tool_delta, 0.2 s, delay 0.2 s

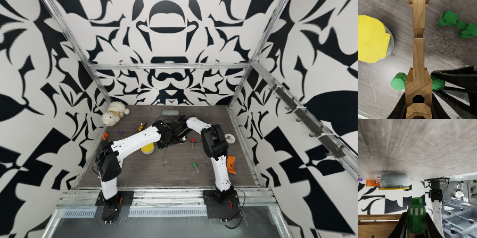R -62 713 358, -76 50 -42, 48 -2 -88, 22. L -90 674 335, -13 97 22, 87 1 49, 26. Camera 801, 0 78 63, 100 -1 0

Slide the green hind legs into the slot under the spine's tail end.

R501504498501500499522 L499501499500500501474
